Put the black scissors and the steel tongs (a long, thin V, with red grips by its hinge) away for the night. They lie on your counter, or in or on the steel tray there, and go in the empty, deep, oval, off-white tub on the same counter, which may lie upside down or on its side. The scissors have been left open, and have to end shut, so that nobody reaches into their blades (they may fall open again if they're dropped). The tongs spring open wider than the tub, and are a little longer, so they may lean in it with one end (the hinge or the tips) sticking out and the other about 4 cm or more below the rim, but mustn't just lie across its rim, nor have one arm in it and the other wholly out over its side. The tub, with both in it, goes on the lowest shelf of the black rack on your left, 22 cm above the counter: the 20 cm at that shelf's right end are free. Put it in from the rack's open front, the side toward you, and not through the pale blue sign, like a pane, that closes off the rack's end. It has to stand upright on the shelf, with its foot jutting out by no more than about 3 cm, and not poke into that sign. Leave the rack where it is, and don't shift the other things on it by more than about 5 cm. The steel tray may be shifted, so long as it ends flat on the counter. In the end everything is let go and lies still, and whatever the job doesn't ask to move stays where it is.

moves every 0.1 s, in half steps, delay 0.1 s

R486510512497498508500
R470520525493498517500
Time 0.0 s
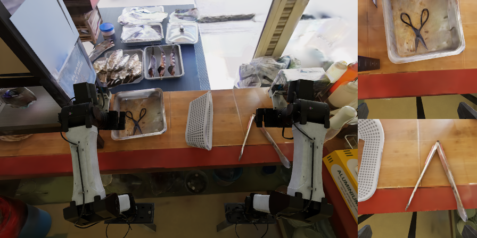C556 R580652355498587548600503499095 L430651353500587549600500499095

R452532538490496528500
R438538546488496538500
R431536550488496542481
R426534548489496544481
R424534549487496545484
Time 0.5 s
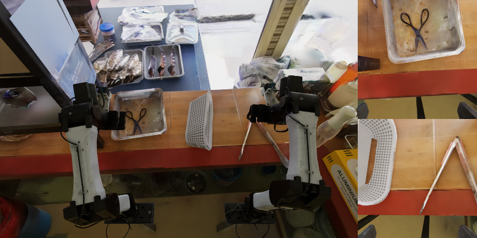C556 R573658362484590542598518499081 L430651353500587549600500499095

R422534550487496545493
R423534547487496545500
R423532547488496547500
R423528547488494547500
R420530546487494548500
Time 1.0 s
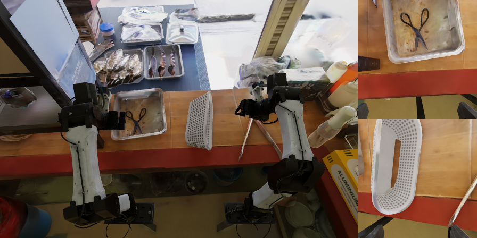C556 R562666372462586534591541499070 L430651353500587549600500499095

R420532546486494546500
R419528547486494546500
R420524546487494548500
R422522545488496547500
R441506533492496536500
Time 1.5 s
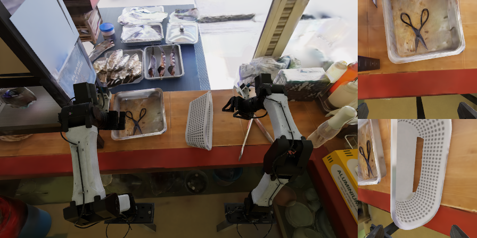C556 R550676381441577524579561495070 L430651353500587549600500499095

R445500529494496532500
R450498526493496531500
R451500528493496531500
R457500522493496526500
R462496518494496523500
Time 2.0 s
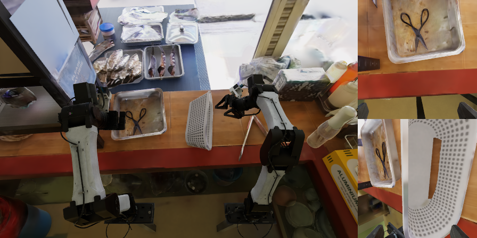C556 R542680387430568520568573492070 L430651353500587549600500499095

R464492514497496520500
R468490512497496520500
R470494511496496518500
R472496512496496518500
R472496512496496518500
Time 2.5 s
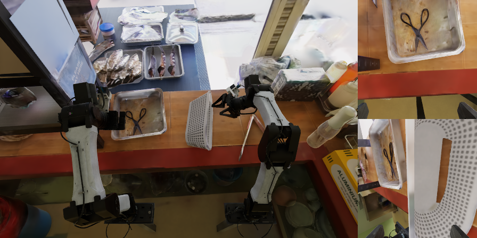C556 R539681390425563519562578491070 L430651353500587549600500499095

R473494509497496515500
R478492505498496513500
R480488501498496510500
R484488499498496510500
R484490499497496508500
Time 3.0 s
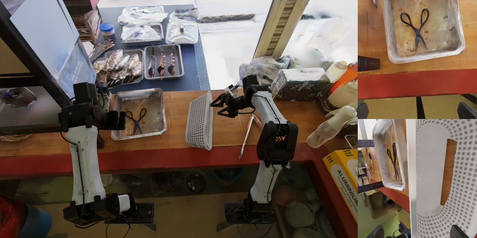C556 R537682391422560518559580490070 L430651353500587549600500499095

R487490500499496507500
R487490500499496507500
R487494498497496506500
R491496496
R495500496
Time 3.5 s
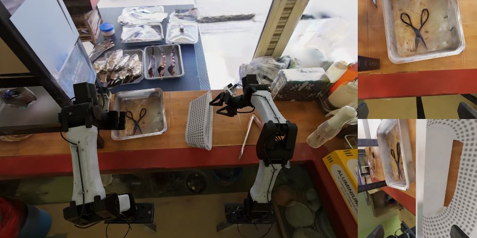C556 R535681392420558517557581491070 L430651353500587549600500499095

R500500496
hold
hold
hold
hold
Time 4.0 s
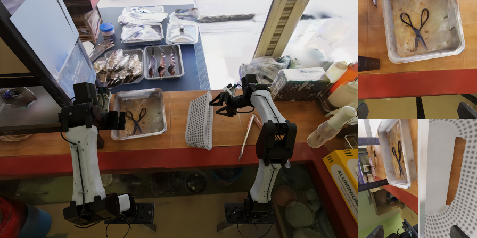C556 R535681392420557516556582490070 L430651353500587549600500499095

R492508502
R481516503
R460532505501502497500
R448546505
R458540506
R469530514504506495479
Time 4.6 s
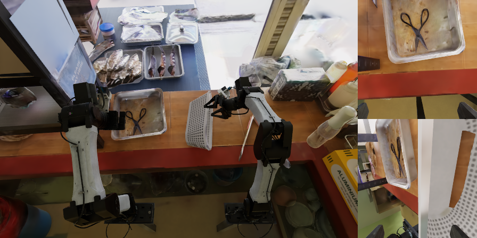C556 R529684391419557513556582490070 L430651353500587549600500499095

R481526519506506495479
R482530518506506495489
R482530514503506494500
R486532512502506495500
R494528510501506493500
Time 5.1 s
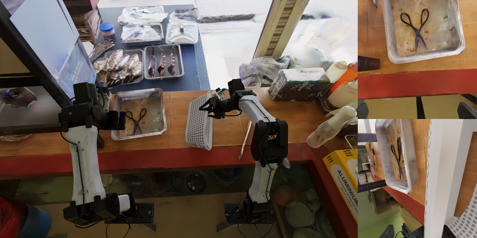C556 R523688392419556514556583492049 L430651353500587549600500499095

R497528511499506494486
R496530509499506494486
R493532508499506494493
R492532506499504494500
R495530507500504496500
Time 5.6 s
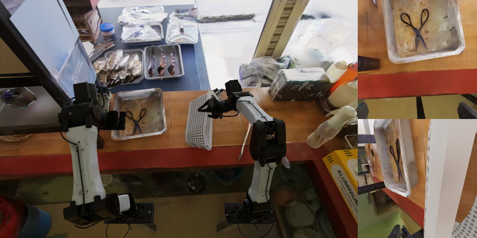C556 R520690393419557515556582491036 L430651353500587549600500499095

R501524506502506495500
R505520504502506495500
R505518504501506493500
R505512504502504495500
R505512504502504495500
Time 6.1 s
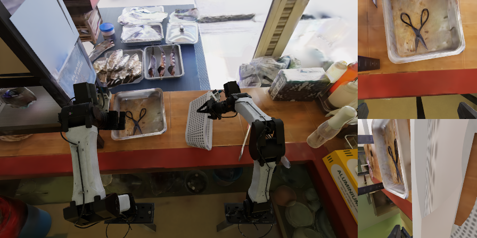C556 R519692393419557515556582491036 L430651353500587549600500499095

R504510503
R503506501
hold
hold
R500496500
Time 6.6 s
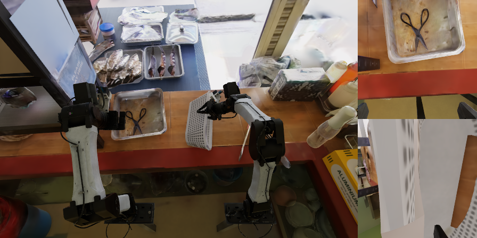C556 R520694394421559516558581490036 L430651353500587549600500499095

R499496498
R499496498
R499496498
R499494498
R500494500
R500494500
R500494500500500500464
R500494500500500500464
R500496500500500500485
R504508500
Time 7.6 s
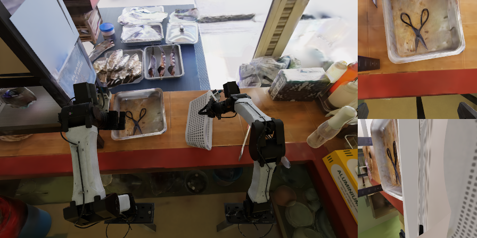C556 R519693394420558517557581491003 L430651353500587549600500499095

R503504501
hold
R502476499
R502450499502498499497
R502434495512488494497
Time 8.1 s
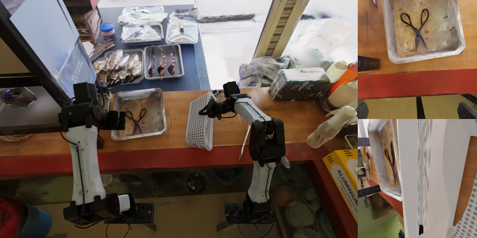C556 R520693393421559516558580489003 L430651353500587549600500499095

R501426493526480489497
R501434484534472482497
R502444474536468479497
R500446466537464476497
R501446463542462476497
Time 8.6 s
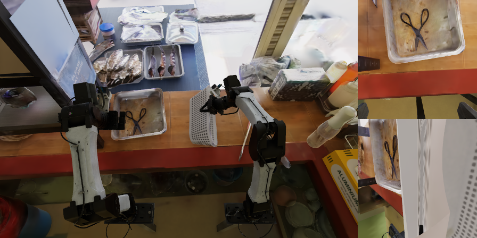C556 R520686392424564514565576503003 L430651353500587549600500499095

R502446461542460476497
R504452460542458476497
R504456460542458476497
R503462458542458476497
R505466457539456475497
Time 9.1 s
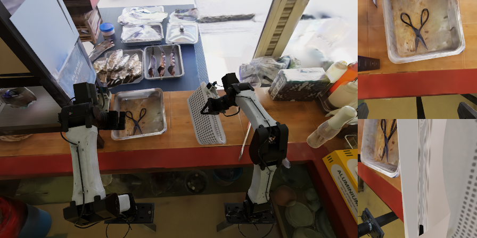C556 R521682385432573510571561535003 L430651353500587549600500499095

R505472457539456475497
R506480456536456474497
R506484456536456474497
R507490453534456475497
R509494452532456474497
